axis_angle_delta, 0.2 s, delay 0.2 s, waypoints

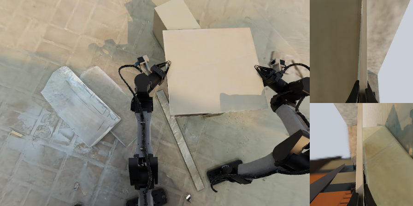R 452 -451 211, 86 51 -3, -6 5 -100, 9. L 591 -74 213, 50 -86 -10, 8 -6 99, 9. Camera 348 99 890, 14 -9 -99, -32 -95 4

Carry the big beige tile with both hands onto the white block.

right position: -0.3 0.2 3.9; rotation: -0.44 -0.89 -0.09 2.0; gripper: 0.0
left position: -0.3 0.2 3.4; rotation: -0.62 -0.78 0.09 2.8; gripper: 0.0
